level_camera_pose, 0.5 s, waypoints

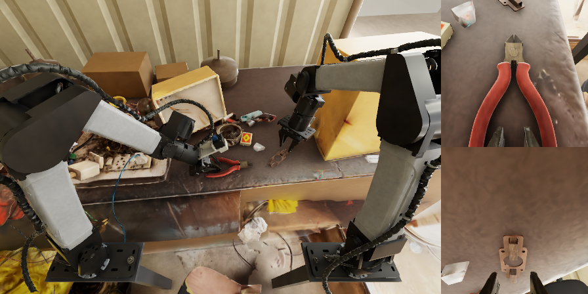R 221 513 411, -14 98 -13, 69 1 -72, 30. L -13 543 352, 75 65 6, 11 -3 -99, 20. Camera 557, 0 78 62, 100 0 0
R555628353486598487569501428030 L497636338575565506511497401020

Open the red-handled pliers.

R550626347500600499595500469036 L497635338576565507510499400052
